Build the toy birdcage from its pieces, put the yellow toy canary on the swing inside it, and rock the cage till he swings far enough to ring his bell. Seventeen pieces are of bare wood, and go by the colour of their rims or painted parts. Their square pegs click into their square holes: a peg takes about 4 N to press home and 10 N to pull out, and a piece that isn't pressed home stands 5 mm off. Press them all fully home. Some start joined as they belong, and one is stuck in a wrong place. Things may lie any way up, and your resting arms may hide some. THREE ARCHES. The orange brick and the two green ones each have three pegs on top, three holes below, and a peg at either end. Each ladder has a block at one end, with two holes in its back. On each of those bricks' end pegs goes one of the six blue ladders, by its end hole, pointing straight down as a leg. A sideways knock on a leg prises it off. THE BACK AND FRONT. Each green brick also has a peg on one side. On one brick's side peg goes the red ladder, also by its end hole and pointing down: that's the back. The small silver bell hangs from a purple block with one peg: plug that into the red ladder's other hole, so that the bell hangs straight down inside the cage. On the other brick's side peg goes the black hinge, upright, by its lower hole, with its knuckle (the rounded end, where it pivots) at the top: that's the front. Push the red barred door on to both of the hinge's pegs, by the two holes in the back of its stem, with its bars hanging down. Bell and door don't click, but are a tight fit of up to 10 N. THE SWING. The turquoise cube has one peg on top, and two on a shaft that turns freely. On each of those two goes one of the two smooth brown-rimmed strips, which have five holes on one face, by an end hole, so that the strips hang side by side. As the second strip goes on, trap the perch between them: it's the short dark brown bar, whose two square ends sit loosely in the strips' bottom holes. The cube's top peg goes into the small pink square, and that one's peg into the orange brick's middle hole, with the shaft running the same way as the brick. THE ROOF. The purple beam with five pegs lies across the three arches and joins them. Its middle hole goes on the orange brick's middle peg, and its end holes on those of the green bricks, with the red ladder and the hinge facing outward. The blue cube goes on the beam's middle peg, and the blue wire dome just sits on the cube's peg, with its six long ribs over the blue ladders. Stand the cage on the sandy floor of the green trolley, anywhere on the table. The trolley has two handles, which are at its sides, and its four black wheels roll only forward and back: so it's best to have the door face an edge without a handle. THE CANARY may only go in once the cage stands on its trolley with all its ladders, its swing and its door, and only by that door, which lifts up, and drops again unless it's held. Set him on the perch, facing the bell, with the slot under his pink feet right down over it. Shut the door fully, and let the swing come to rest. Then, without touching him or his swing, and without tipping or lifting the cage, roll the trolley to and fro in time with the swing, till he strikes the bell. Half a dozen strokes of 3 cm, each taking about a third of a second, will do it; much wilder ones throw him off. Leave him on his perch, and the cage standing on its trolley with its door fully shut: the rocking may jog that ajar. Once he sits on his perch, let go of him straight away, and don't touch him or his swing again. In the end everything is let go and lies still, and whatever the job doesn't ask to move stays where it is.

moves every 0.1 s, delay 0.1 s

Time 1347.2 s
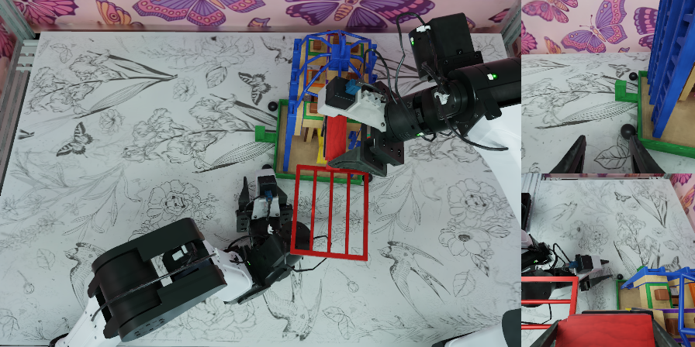C567 R526651328429570510511496599076 L495704337484519597599508515043

L465502524490497514500
L478504524487503513500
L495506523483512511500
L506506522481517509500
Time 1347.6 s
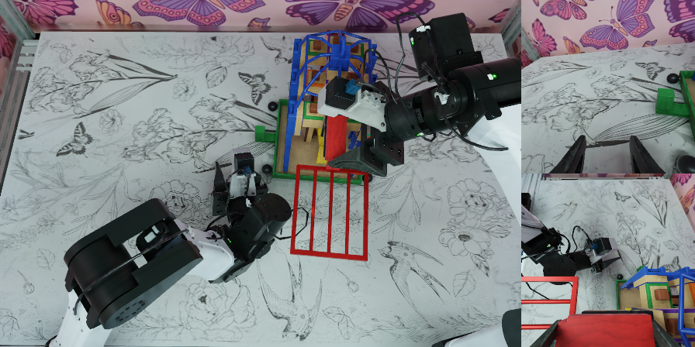C567 R526651328429570510511496599076 L483704345475524594596521520043

L511504523480521508500
L512503523479523507500
L509503523478525508500
L507504522477526510500
